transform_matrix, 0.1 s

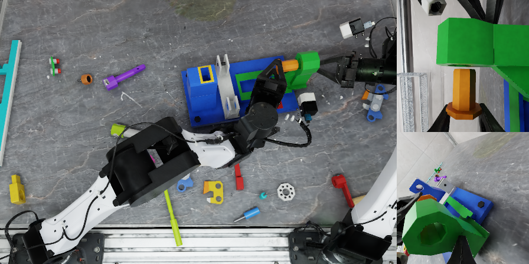R 421 -294 75, 26 92 -30, 64 -39 -66, 0. L 400 -185 100, 94 -35 -1, -2 -2 -100, 36. Camera 3 6 815, 32 -1 -95, -1 -100 1
right matrix: 0.721 0.644 0.255 0.421 0.026 -0.393 0.919 -0.294 0.693 -0.656 -0.300 0.075; gripper: 0.000
left matrix: -0.345 -0.022 0.938 0.400 -0.938 -0.017 -0.346 -0.185 0.024 -1.000 -0.015 0.100; gripper: 0.036

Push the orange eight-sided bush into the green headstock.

right matrix: 0.724 0.641 0.253 0.421 0.028 -0.394 0.919 -0.295 0.689 -0.659 -0.303 0.073
left matrix: -0.345 -0.008 0.939 0.400 -0.938 -0.027 -0.345 -0.187 0.028 -1.000 0.002 0.105; gripper: 0.030
